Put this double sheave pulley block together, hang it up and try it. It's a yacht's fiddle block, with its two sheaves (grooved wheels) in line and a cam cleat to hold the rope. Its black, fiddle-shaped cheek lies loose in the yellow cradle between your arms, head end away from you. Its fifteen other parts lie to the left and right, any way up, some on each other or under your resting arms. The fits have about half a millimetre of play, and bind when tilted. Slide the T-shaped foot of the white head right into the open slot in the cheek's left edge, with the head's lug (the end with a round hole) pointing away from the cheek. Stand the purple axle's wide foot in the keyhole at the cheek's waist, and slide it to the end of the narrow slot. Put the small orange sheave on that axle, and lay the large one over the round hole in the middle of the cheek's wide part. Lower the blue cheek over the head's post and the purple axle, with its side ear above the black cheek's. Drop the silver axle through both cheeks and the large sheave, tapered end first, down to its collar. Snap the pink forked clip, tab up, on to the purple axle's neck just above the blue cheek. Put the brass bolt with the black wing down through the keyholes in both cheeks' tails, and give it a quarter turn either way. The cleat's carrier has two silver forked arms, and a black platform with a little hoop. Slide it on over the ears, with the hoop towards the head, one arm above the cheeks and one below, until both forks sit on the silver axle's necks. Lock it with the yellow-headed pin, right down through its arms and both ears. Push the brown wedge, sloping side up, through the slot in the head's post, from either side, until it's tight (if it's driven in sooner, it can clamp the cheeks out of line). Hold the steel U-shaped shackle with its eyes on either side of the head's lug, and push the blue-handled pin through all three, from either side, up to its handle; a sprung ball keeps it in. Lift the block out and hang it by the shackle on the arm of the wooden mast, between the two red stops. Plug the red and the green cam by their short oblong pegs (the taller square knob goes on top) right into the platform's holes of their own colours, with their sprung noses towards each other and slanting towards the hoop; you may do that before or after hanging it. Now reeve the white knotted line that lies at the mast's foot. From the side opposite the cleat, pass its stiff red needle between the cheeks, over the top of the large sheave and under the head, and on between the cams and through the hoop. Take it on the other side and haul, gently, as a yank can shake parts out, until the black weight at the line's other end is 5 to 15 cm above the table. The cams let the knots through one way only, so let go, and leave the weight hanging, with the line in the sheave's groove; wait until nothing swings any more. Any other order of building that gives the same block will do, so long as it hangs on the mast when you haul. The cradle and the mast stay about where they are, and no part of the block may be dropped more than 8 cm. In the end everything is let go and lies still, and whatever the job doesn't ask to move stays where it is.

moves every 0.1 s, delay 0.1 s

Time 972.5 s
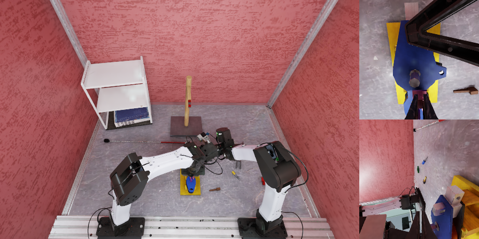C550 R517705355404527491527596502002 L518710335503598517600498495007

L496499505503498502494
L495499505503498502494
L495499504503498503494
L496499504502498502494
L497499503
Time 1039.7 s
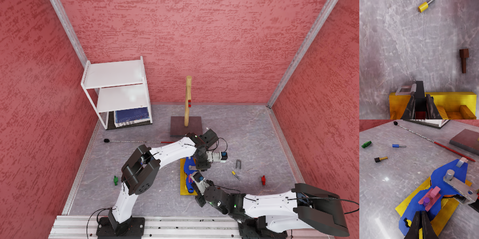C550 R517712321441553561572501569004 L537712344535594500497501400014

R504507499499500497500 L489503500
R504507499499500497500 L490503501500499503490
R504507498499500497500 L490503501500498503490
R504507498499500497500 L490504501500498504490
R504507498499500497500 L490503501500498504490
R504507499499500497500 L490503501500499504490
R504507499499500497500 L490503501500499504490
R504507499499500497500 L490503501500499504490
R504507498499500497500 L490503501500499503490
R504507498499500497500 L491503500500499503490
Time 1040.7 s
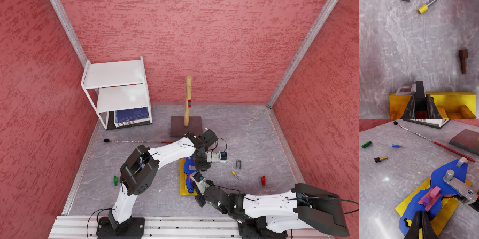C550 R517712321441553561572501569004 L537712343536593500497502400014

R504507498499500497500 L491504500499499504490
R504507499499500497500 L492504500499499504490
R504507499499500497500 L492504500499499504490
R504507499499500497500 L492504500499499504490
R504507498499500497500 L492504500499499504490
R504507498499500497500 L492504500499499504490
R504507498499500497500 L492504500499499504490
R504507499499500497500 L492504500499499504490
R504507499499500497500 L492504500499499504490
R504507499499500497500 L493503502500498503490
R504507498499500497500 L494502504500497503490
R504507498499500497500 L496501505500496502490
R504507498499500497500 L497501507501495502490
R504507499499500497500 L498500505500496500490
R504507499499500497500 L501498502501499498490
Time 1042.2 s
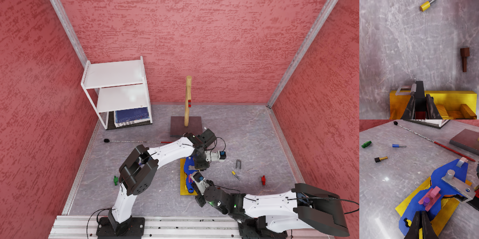C550 R517712321441553561572501569004 L536712344536593501499501400014

R504507499499500497500 L501497501501501497490
R504507498499500497500 L502496499500502497490
R504507498499500497500 L503498496500503499490
R504507498499500497500 L503500493499504501490
R504507499499500497500 L503501491499505502490
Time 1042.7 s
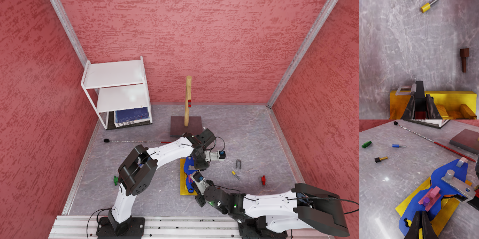C550 R517712321441553561572501569004 L536712344537593501499501400014

R504507499499500497500 L503503490498506503490
R504507499499500497500 L503503492499505504490
R504507498499500497500 L502504494499503505490
R504507498499500497500 L502505496499501506490
R504507498499500497500 L502505498499499506490
R504507499499500497500 L499505499499499505490
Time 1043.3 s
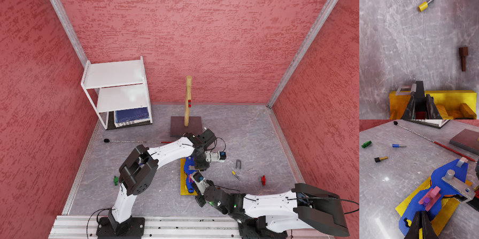C550 R517712321441553561572500569004 L536712344536593500497501400014

R504507499499500497500 L496504500500499504490
R504507499499500497500 L495504500500499504490
R504507498499500497500 L492504500500498504490
R504507498499500497500 L490504500499498503490
R504507498499500497500 L490504499499498503490
R504507499499500497500 L490504499499498503490
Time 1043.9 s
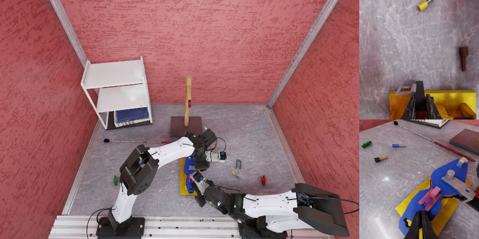C550 R517712321441553561572500569004 L536712344536593500497501400014

R504507499499500497500 L490504499499498504490
R504507499499500497500 L490504499499498505490
R504507498499500497500 L490504499499498505490
R504507498499500497500 L490504499499498505490
R504507498499500497500 L490504499499498504490
R504507499499500497500 L490504500499498504490
R504507499499500497500 L490504499499499505490
R504507499499500497500 L491504499499499505490
R504507498499500497500 L491504499499498505490
R504507498499500497500 L491504499499498505490
R504507498499500497500 L491504499499498505490
R504507499499500497500 L493503499499499503490
R504507499499500497500 L496502500
R504507499499500497500 L499501498500500501490
R504507498499500497500 L503500497500501500490
R504507498499500497500 L502500497
R504507498 L502500497
R504507499499500497500 L502500497
R504507499499500497500 L502500497
R504507499499500497500 L502500497500500500514
R504507498499500497500 L502500497500500500508
R504507498499500497500 L503500497500501500506
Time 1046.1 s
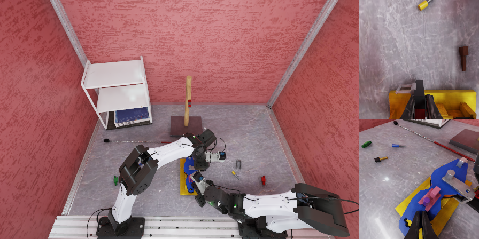C550 R517712321441553561572500569004 L532714342530595498498499400024

R504507498499500497500 L515493503502501494500
R504507499499500497500 L516492504503501493500
R504507499499500497500 L516493504503501494500
R504507499499500497500 L514493504503501494500
R502496498500499498500 L510489507503500494500
R499485498500499500500 L506484507502500495500
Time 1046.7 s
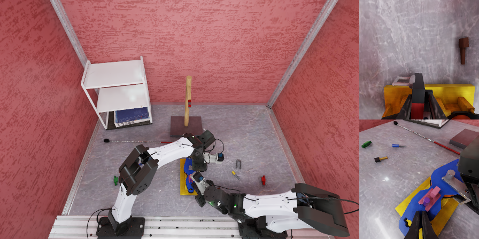C550 R517712321442553561572500569004 L533714343531595499498500400022

R499485498 L502478506501500496500
R497486500 L499472503501500496500
R493486502502500504500 L493466500499498494500
R492485503502500505500 L486464497496495493500
R492485502503500506500 L484469495492490489500
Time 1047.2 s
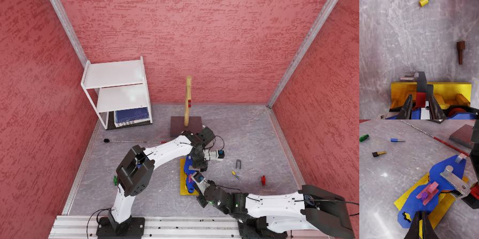C550 R519712320444558560572498569004 L532707344534594501500501400022

R492485503503500506500 L482478491488487487500
R492486503503500506500 L482488488484485486500
R492486503502500506500 L487491489483484484500
R492487502502500505500 L491492491484484482500
R492488502502500505500 L492492491484484481500
